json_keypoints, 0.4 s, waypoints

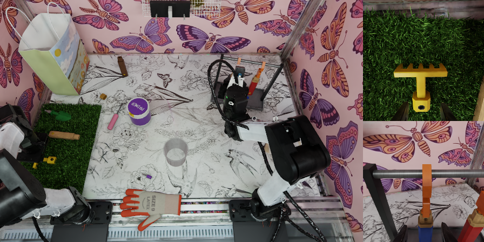R 454 -243 179, 97 -23 -12, -23 -97 1, 36. L 192 475 72, 2 25 -97, 100 -3 1, 36. Camera -93 -21 849, 47 -2 -88, -2 -100 2
{"right": {"points": [338.1, -216.0, 194.0, 460.4, -215.8, 178.8, 447.6, -270.5, 179.3]}, "left": {"points": [189.7, 445.2, 188.3, 219.6, 473.7, 72.3, 164.1, 475.6, 71.7]}}

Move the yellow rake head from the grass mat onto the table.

{"right": {"points": [337.9, -216.8, 194.1, 460.3, -216.1, 179.0, 447.5, -271.5, 179.8]}, "left": {"points": [192.0, 449.1, 175.3, 221.5, 477.2, 59.0, 165.5, 478.9, 58.7]}}
